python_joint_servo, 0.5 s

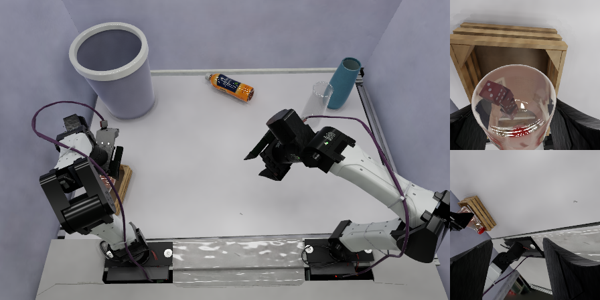R joints 47 72 72 -55 1 86, 199 -47 230, 40 38 -83, -51 -66 -55, 59. L joints 27 91 59 -48 8 34, 249 429 67, 22 -4 -98, -14 -99 1, 60. Camera -171 49 956, 50 -1 -87, -2 -100 0
right.servo_j([0.821, 1.262, 1.263, -0.966, 0.022, 1.499])
right.gripper.move(0.059)
left.servo_j([0.465, 1.590, 1.025, -0.832, 0.134, 0.595])
left.gripper.move(0.060)

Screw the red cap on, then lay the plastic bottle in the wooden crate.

right.gripper.move(0.060)
left.servo_j([0.472, 1.639, 0.958, -0.699, 0.137, 0.600])
left.gripper.move(0.056)
